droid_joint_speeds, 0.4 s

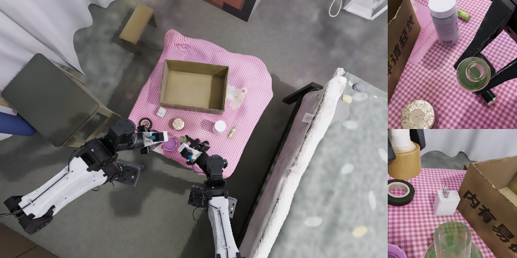R joints 21 50 8 21 -36 -30, 218 -40 141, 50 82 -28, 86 -42 28, 30. L joints -30 49 37 -30 24 27, 201 36 190, 40 -70 -60, -90 -42 -11, 19. Camera 154 -94 930, 15 4 -99, 29 -96 0

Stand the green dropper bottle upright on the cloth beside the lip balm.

[-1.57, 0.93, 0.46, -1.00, -1.07, -1.56, 1.00, -0.22, 0.55, -0.33, 0.53, -0.23, -0.30, 1.00]
